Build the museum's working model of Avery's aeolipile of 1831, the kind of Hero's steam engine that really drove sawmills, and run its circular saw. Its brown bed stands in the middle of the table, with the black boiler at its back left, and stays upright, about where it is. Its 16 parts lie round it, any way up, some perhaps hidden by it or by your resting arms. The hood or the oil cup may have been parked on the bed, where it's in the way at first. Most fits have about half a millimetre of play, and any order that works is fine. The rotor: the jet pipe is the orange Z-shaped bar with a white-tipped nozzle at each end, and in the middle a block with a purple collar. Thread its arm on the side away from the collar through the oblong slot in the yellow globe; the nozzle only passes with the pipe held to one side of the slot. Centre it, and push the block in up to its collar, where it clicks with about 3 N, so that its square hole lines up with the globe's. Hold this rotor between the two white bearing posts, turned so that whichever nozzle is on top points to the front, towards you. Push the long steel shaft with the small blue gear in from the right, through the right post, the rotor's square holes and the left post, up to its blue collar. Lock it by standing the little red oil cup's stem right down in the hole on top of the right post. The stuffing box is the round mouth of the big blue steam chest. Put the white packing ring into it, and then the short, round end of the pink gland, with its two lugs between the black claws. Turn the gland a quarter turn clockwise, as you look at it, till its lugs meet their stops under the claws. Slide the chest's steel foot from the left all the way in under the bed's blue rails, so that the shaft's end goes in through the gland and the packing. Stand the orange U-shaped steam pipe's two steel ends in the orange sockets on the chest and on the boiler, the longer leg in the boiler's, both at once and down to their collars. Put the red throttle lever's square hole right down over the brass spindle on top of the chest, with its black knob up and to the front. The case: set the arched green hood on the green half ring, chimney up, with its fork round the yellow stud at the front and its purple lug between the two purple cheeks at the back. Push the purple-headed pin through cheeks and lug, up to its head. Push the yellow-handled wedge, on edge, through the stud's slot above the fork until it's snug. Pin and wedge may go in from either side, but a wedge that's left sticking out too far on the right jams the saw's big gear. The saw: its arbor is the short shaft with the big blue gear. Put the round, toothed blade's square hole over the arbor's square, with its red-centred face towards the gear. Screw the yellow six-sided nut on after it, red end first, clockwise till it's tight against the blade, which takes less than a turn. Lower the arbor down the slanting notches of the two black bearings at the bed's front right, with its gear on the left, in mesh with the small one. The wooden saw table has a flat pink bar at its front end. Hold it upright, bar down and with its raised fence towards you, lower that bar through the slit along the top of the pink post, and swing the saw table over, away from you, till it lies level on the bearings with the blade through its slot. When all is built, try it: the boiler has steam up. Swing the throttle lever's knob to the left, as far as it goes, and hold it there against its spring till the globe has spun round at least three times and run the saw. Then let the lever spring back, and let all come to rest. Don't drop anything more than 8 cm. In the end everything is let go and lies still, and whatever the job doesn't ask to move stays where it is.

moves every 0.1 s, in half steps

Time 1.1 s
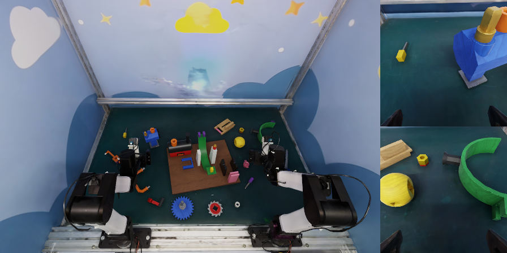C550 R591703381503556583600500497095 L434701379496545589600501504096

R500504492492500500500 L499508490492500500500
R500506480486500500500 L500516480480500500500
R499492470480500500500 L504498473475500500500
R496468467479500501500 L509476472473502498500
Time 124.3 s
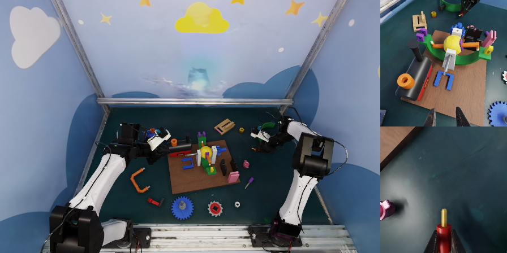C550 R589709387449585509551522583015 L479668360573560533544496410023

R414396509456574535490 L603502542494552525500
R411400504449576536490 L592500542498544521500
R411402498445578535490 L563504527501532516500
R412400497442576535490 L547504519501524513500
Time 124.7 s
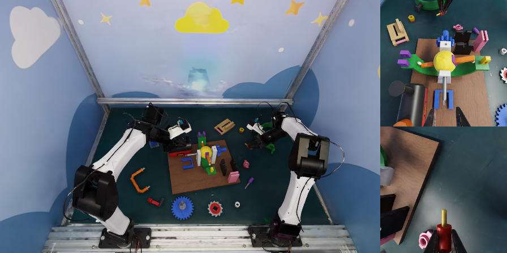C550 R577701387441580506571549551015 L494667368573566516522499402023

R414398495439576532490 L520508506500514508500
R415396494439574532490 L506508500499508507500
R418398491435572531490 L500508497499504504500
R417398487433568529490 L499506499
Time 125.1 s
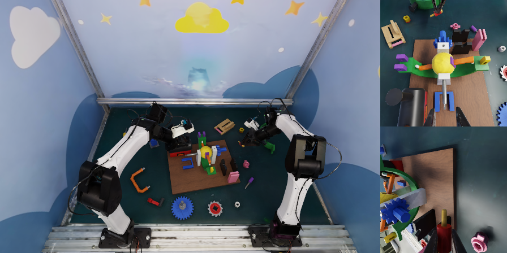C550 R565693385433574501574567504015 L496668368572568513518499402023

R418398485432566528490 L500504500
R420400481431564526490 L500504500
R421400480428562524490
R424400480428560524490
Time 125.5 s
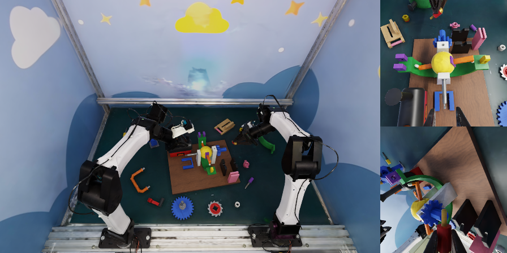C550 R554685382427568495563565457015 L496668368572568512518499402023

R424404480428558521490
R425410478426556519490
R425416478425554518490
R425420481425550515490
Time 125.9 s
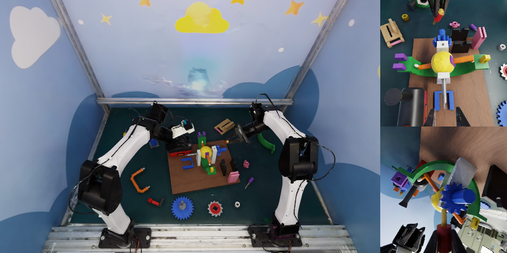C550 R543679378421561489543542420015 L496668368572569512517499402023

R428434484429546514490
R431444487433542512490
R441464488445534510490
R451482490455526508490
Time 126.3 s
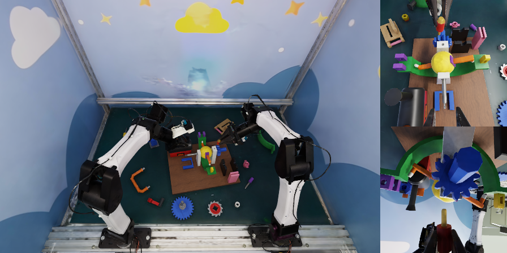C550 R533677375418555484526511404015 L496668368572569512517499402023

R466496491469518508490
R477502494479512507490
R486500500493508507490
R490496501499504507490
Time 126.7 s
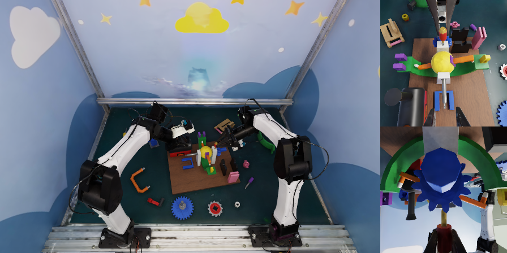C550 R531680373417553482520498402015 L496668368572569512517499402023

R490492501503502509490
R491488503506500506490
R493488501506500506490
R494486500507500504490
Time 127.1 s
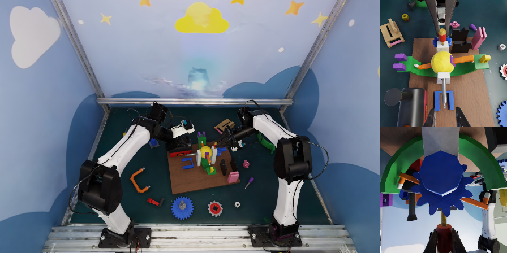C550 R530680374416552483519497402015 L496668368572569512517499402023

R494486500506500503490
R494486500506498503490
R496484501506498503490
R497484500506498503490
R499484501506500503490
R499486501506500503490
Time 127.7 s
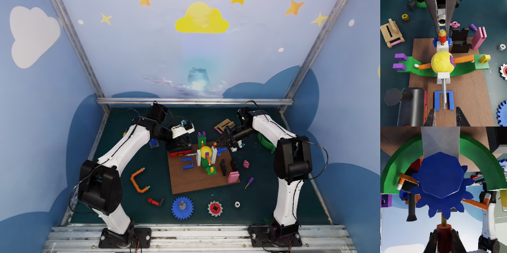C550 R530680374416551483519498402015 L496668368572569512517499402023

R499486501506500503490
R499488501
R497494500
hold
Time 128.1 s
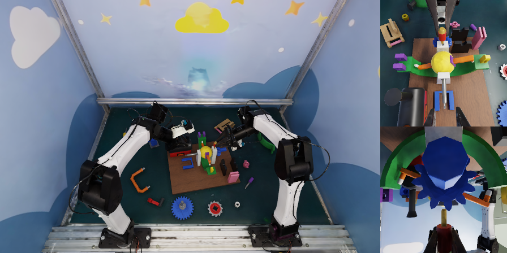C550 R530679374416551484519500402015 L496668368572569512517499402023

hold
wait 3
R503504500
R506510500
R507514499501502501490
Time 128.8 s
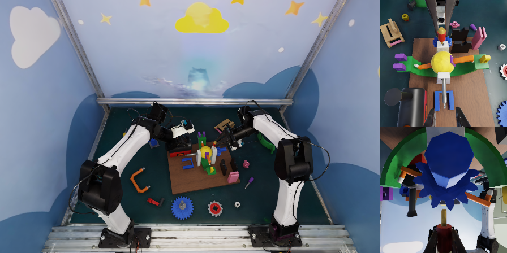C550 R529679374415551484519501402015 L496668368572569512517499402023

R507514499
R506512500
R504504504
R506504503
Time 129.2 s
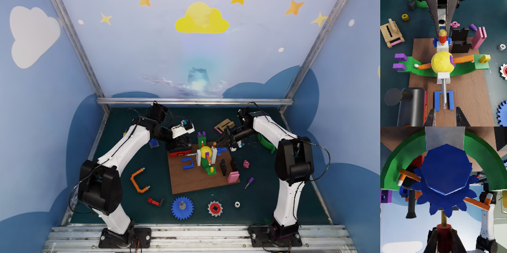C550 R529680373415550484519502402015 L496668368572569512517499402023

R507504501
R506504500
R504504499
R503504500
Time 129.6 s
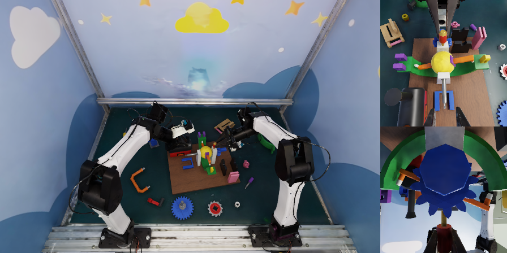C550 R529680373415550484519502402015 L496668368572569512517499402023

R503504500
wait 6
R503502500
R504500501
R504500504
hold
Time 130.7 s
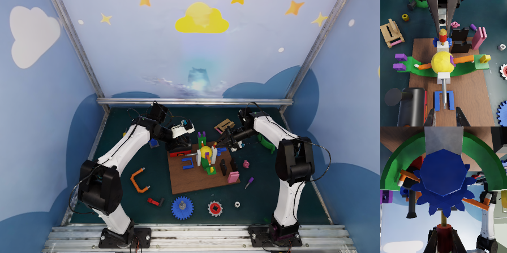C550 R530680373415550485518501402015 L496668368572569512517499402023

hold
hold
hold
hold
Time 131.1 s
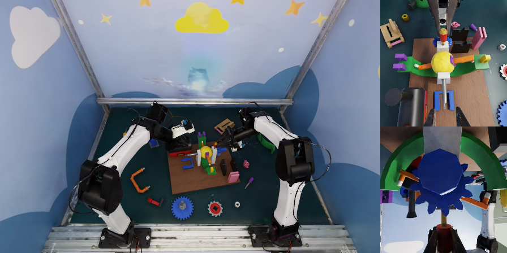C550 R530680373415550485518501402015 L496668368572569512517499402023

hold
R499504501
R500508500
R500508500
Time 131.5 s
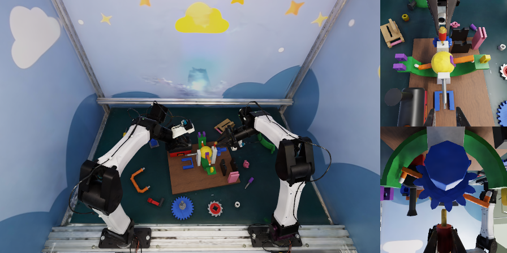C550 R530679374415550485519502402015 L496668368572569512517499402023

R500508500
R500506500
hold
hold
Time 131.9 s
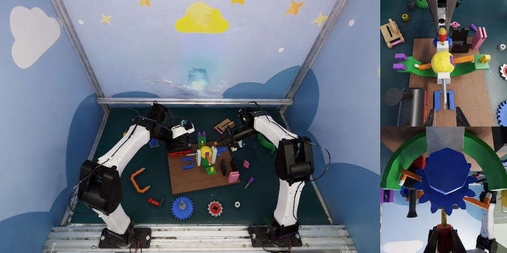C550 R530680374415550485519501402016 L496668368572569512517499402023

hold
R499502499
R497504500
R497510500
R497516500500500497490
R497520500
R499526499
R500528500499500496490
R500532500
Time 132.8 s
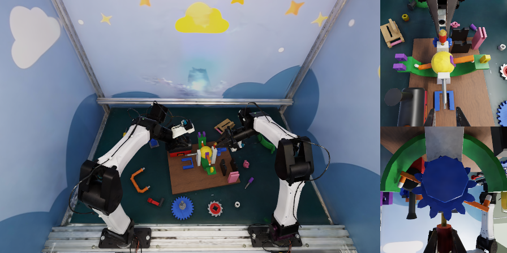C550 R530681374415550484519501402016 L496668368572569512517499402023

R501536501499500493490
R503534503500500494490
R503532500
R503532500
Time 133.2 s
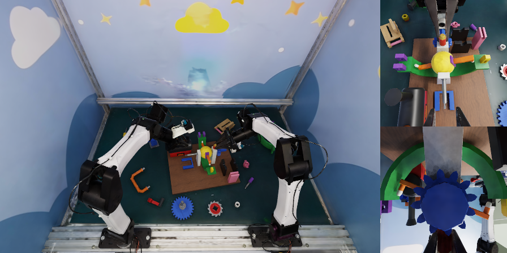C550 R530684373416551483519500402016 L496668368572569512517499402023

R503528497501502496490
R503526497499502496490
R503524497
R503522497499500493490
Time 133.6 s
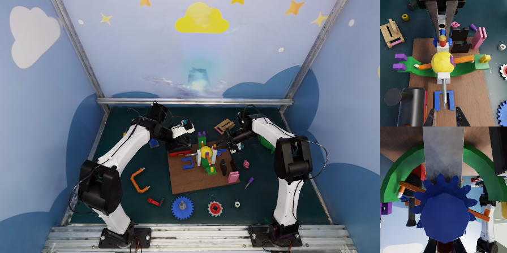C550 R530685373415550484519500402016 L496668368572569512517499402023

R504524499499500493490
R504524499499500493490
R504524499499502493490
R503522497499502493490
R500500500500500500490
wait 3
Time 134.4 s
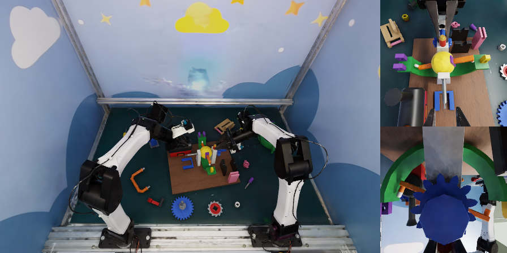C550 R530685374414549484519500402016 L496668368572569512517499402023

R500502500500500500514
R500500500500500500510
R500500500500500500508
R499496499
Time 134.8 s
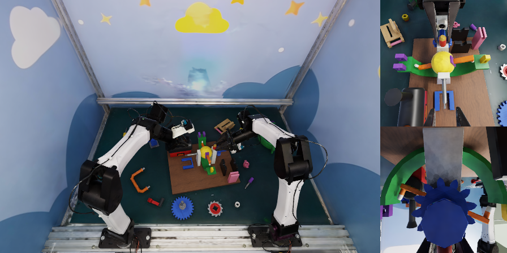C550 R530685374415551484519500402026 L496668368572569512517499402023

R499496499
R499496499
R507492496497500503500
R517490492494500500500
R530482490500494500500
R540474492507490501500
R552468499528482503500
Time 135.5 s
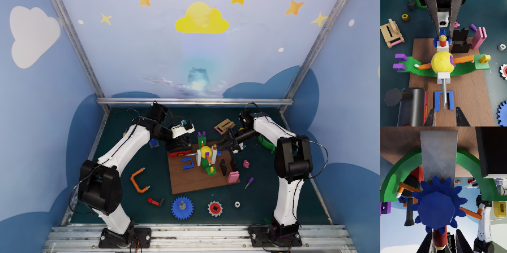C550 R534684373416551482522502402026 L496668368572569512517499402023

R559466500547474505500
R555468499568462506500
R552470499585454506500
R550478499593446506508
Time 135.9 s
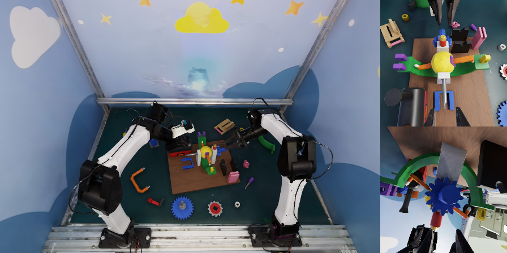C550 R542683374418555484537529412027 L496668368572569512517499402023

R551480500599442506508
R552482499602440506517
R554484500602438506512
R552490499602436506519
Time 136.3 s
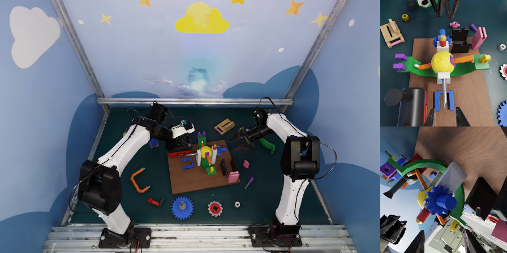C550 R550684375421560487556563445047 L496668368572569512517499402023

R551494495600436505513
R552502490599434503520
R551504489598432502513
R552502493599430501517
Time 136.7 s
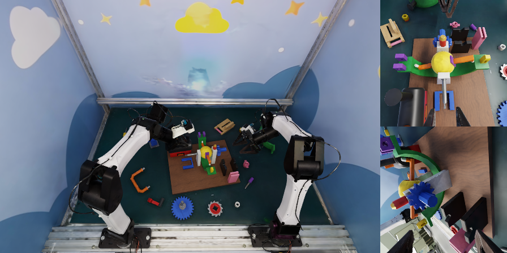C550 R558689375423563489564576493072 L496668368572569512517499402023

R551502495599430501510
R550504493599428501509
R551506492598426502500
R550506493596424501500
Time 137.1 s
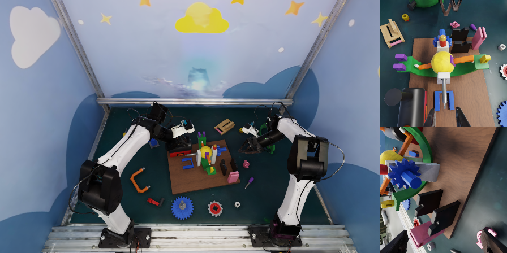C550 R566693373427567491557569544082 L496668368572569512517499402023

R550506493596424501500
R548510489592422499500
R548510486592422499500
R547508485585426501500
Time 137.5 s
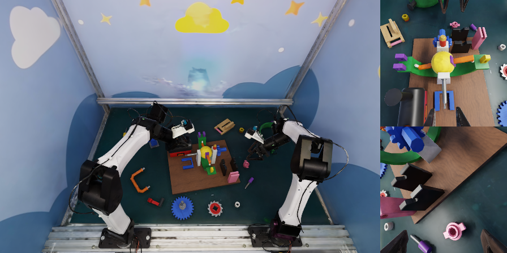C550 R573698371430571492534543584082 L496668368572569512517499402023

R545506483579430501500
R538500485572436502500
R534498486565442500500
R524494487552454502500
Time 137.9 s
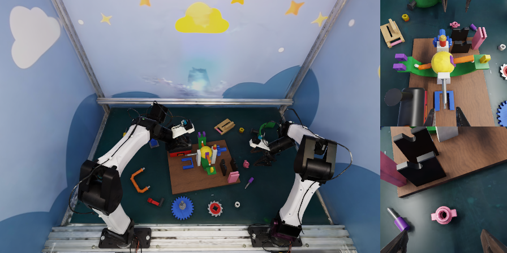C550 R579702368432573493506515599082 L496668368572569512517499402023

R518490490541464502500
R510484493530476502500
R504480496518486502500
R501480496513494501500
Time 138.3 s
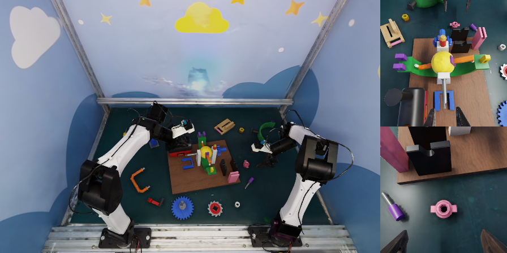C550 R581703368433574493493503600082 L496668368572569512517499402023

R500478497508498503500
R500478497506500503500
R500478497
R499478496
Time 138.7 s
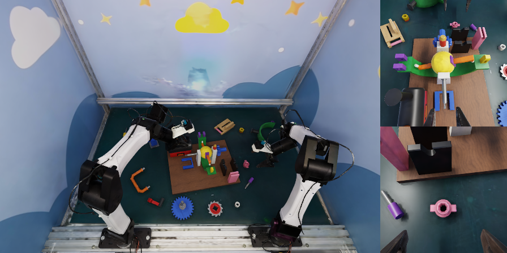C550 R582702368433574494492500600082 L496668368572569512517499402023

R499482496
R497490494
R494496494
R496500496
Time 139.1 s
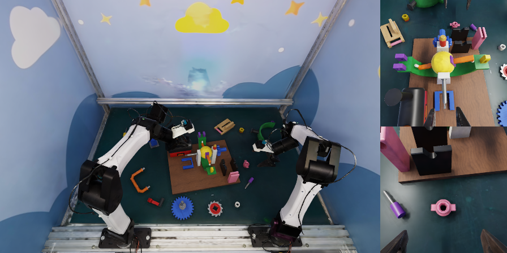C550 R582700368433574495493499600082 L496668368572569512517499402023

R496500499
hold
hold
hold
